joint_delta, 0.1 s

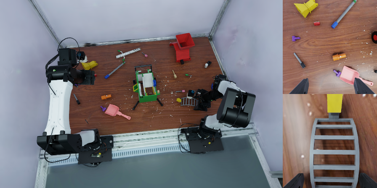R joints -25 78 34 -51 -26 -101, 180 -306 21, 11 43 -90, 97 -26 -1, 74. L joints -1 70 82 -74 3 6, 268 291 260, 47 -7 -88, -14 -99 0, 62. Camera -199 45 936, 46 -2 -89, -9 -100 -2

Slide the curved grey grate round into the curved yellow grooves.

R497499499508499500501 L500500500500500500499
